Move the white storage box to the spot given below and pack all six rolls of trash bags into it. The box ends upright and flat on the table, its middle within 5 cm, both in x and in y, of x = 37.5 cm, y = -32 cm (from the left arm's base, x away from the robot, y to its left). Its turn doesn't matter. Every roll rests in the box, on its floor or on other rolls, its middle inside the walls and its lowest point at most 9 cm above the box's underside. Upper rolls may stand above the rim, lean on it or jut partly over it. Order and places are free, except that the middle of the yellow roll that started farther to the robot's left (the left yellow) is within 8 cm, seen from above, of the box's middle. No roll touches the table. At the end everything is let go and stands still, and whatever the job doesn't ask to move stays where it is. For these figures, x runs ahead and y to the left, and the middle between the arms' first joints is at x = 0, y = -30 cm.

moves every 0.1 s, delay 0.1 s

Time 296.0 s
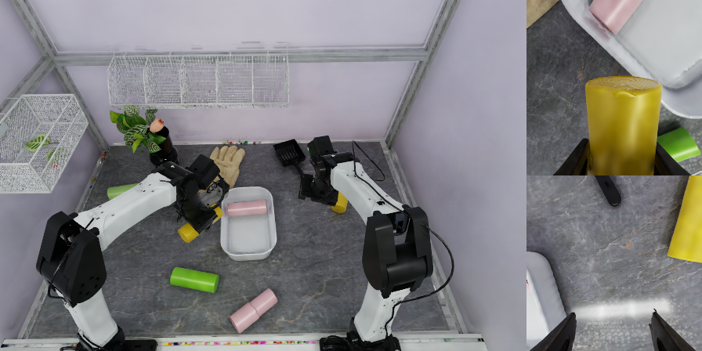C551 R539681384495595531597512477060 L453685362504599513570506429050

R540506523497506493511 L521490506504521495490
R538506521497505493505 L521489506504520495490
R529505515498503494500 L520489506504516495490
R524505512498502495509 L519490505504515495490
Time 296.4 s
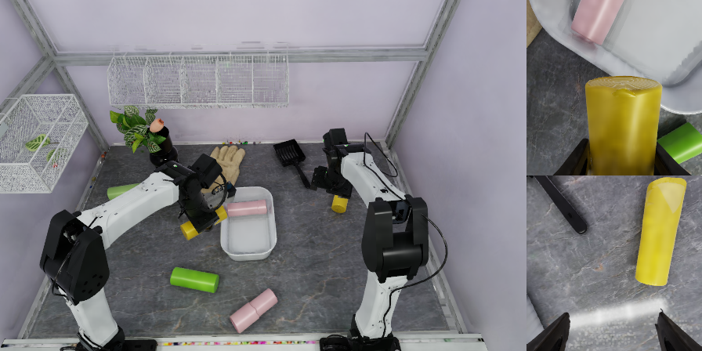C551 R551683391502595530595507469072 L456685363506599513556507418050

R521504510498502495510 L517490504504514495490
R520503512498502495506 L517490504503513495490
R519504510498502496500 L517490504503511495490
R517504508498501496500 L517490504503509495490
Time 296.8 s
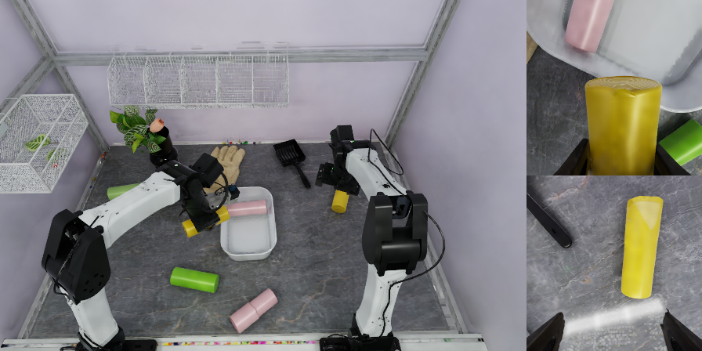C551 R556683394505595530594505466080 L457684364507599513549508413050

R514504506498501496500 L516490503503508495490
R513504506498500496500 L516490503503508495490
R512504506498500497500 L515490503503507494490
R513504506498501497500 L515490503503507494490
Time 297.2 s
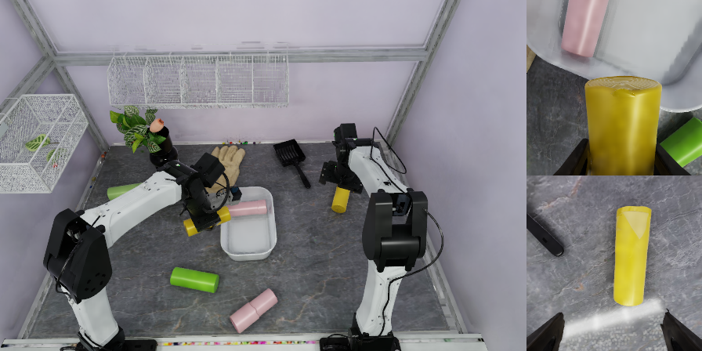C551 R558683396507595529594504465080 L458685364507599513544508411050

R512504506498501497500 L515490503503507494490
R509504504498500497500 L514490503503506494490
R507503502498499498500 L514490503502504495490
R506503501 L513490503502503495490
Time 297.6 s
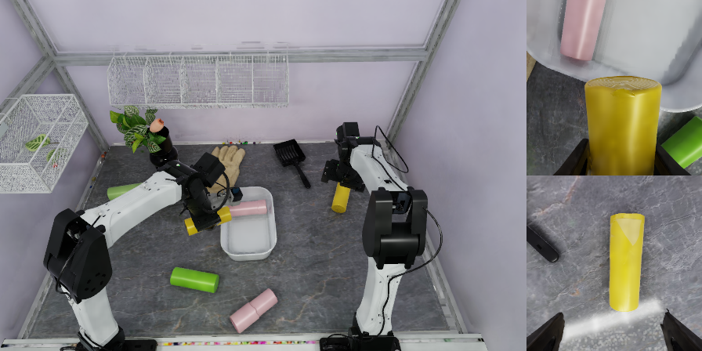C551 R560684397508595529593503464080 L458684364508599513542509409050

R505503501 L513490502502503495490
R504503502 L512491501502503495490
R504503502 L512491501502503495490
R504503502 L512490501502503495490
R504503502 L512490501502503495490
R504503502 L512490501502503495490
R504503502 L512491501502503495490
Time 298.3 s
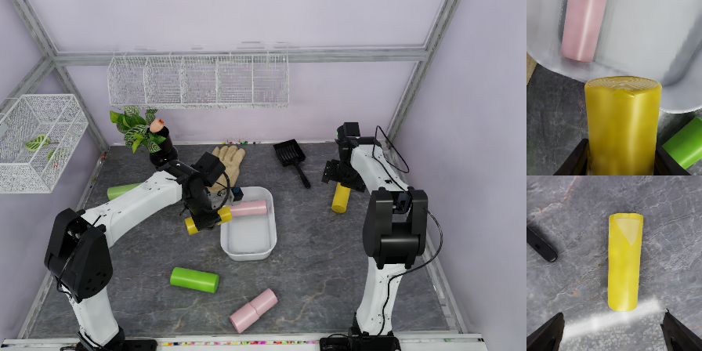C551 R561684397508595529593503464080 L459684364508599513541509409050

R503503501 L512491501502502495490
R503502500 L511491501502502495490
L510491502502502495490
L509491502502501495490
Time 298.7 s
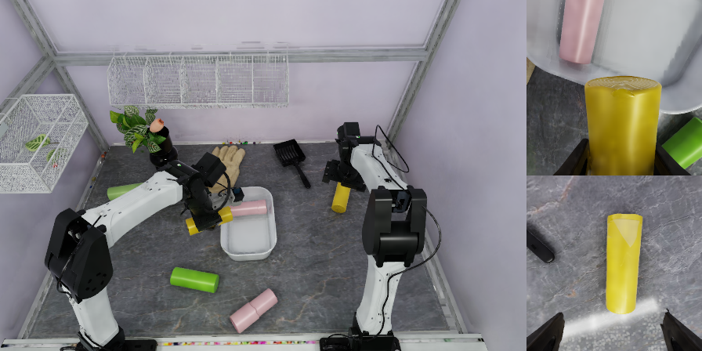C551 R561684397509596528594502465080 L459684364509599513540508409050

L509491503502501496490
L509491503502501496490
L509491503502501496490
L508492502502501496490
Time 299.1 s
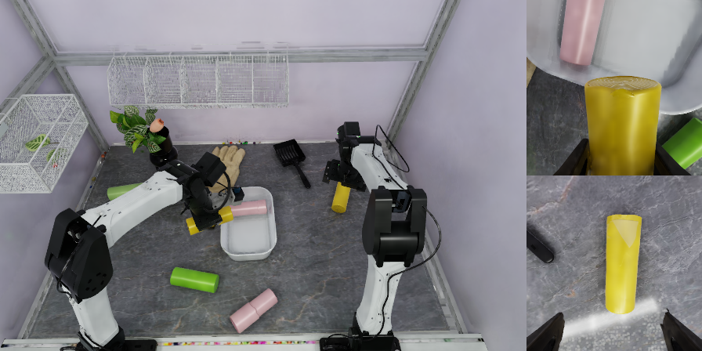C551 R562684397509596528594501465080 L460684364510599513540508409050

L508492501502501496490
L508493501502501496490
L508492501502501496490
L508493501502501496490
L508493501501501496490
L508493501501501496490
L508493501501501496490
L520492507502507497490
L533492513504512497490
L543494518504517497490
L544497516503519499490
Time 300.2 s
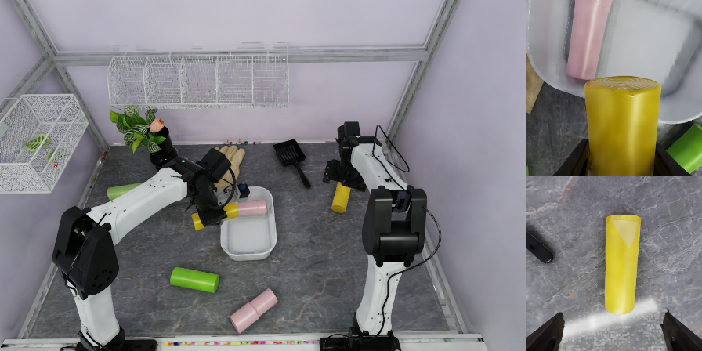C551 R562684397509596528594501465080 L468682369513598516533511406050

L541503516503519500490
L539507515503519500490
L527520508502515500490
L518532504501511500490
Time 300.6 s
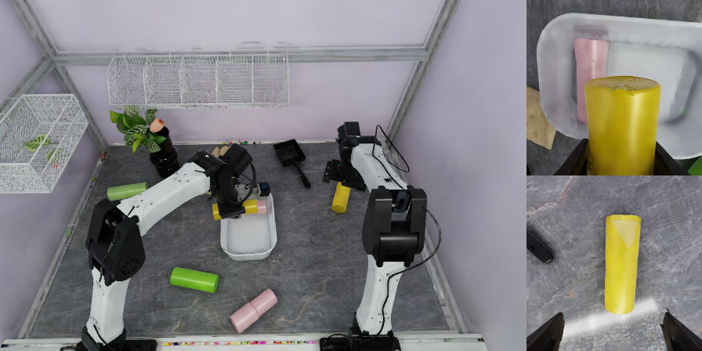C551 R562684397509596528594501465080 L480685375515597516516514402050

L511535502501508499490
L508541502501505499490
L508544503501503498490
L508533502501502497490
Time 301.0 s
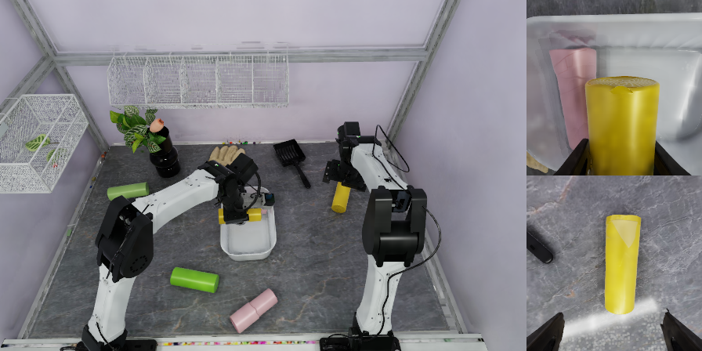C551 R562684397509596528594501465080 L481695375515598516510515402050

L506534505
L504535507
L502534509
L500531509497501500490
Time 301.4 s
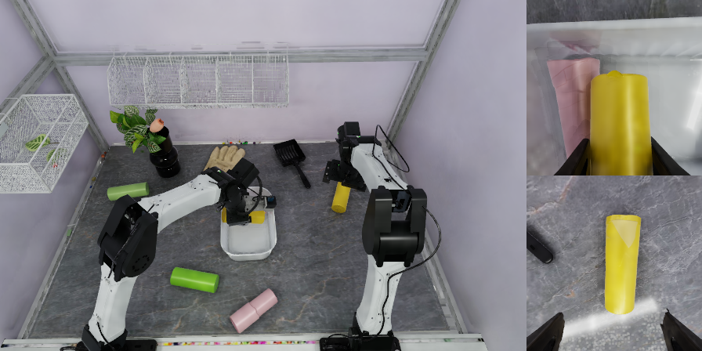C551 R562684397509596528594501465080 L484702377517597518509517402049

L497520506498501500515
L496512505499500501515
L495512504499500501514
L495509503
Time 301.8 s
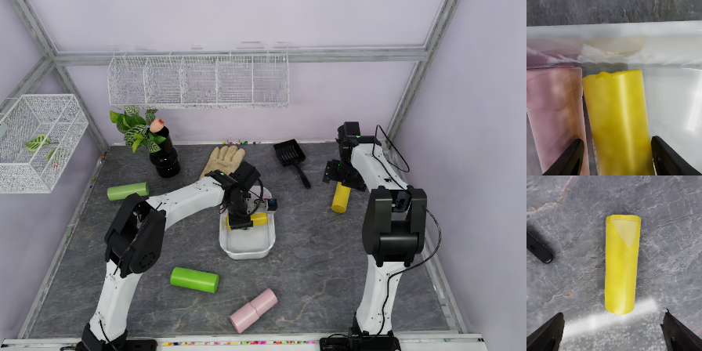C551 R562684397509596528594501465080 L484705378518597516508515401062

L496505504
L496504504
L493487500
L490470497
L485448492
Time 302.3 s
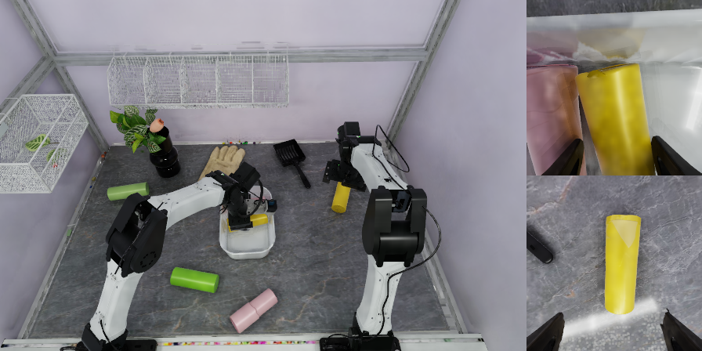C551 R562684397509596528594501465080 L483706377517598514508513401063

L483425489
L477423481500501497500
L470435472497503497500
L463464463492505497505
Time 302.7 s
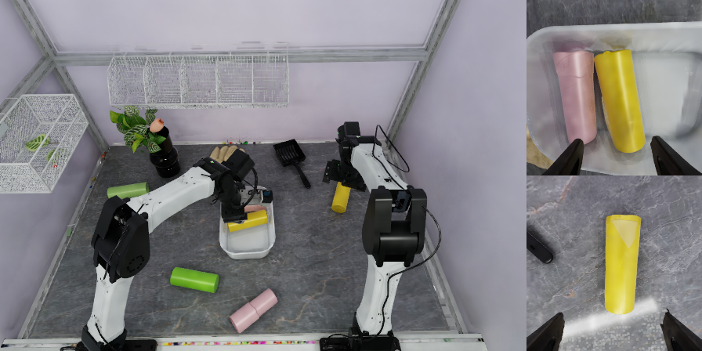C551 R562684397509596528594501465080 L479685374519597517508516402063

L461489458488507498505
L471502465489506499500
L475503467490507497500
L476499466492508494500
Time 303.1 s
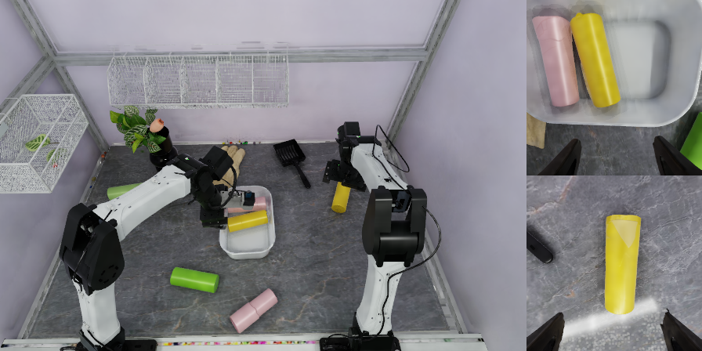C551 R562684397509596528594501465080 L468684365519598506504506400067

L477496468493507494500
L476493469493507492506
L477495467493508492506
L475499464491508492500
